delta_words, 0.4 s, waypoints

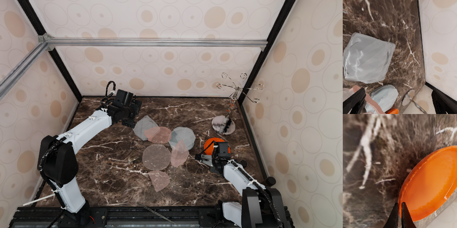R 254 861 373, 13 87 47, 23 -49 84, 3. L -167 709 572, 26 76 60, 30 -65 70, 97. Camera 893, 1 78 63, 100 -2 0

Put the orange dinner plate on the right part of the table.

R down 10 away 2 tipaway 1 close 3 L tipaway 0 open 1
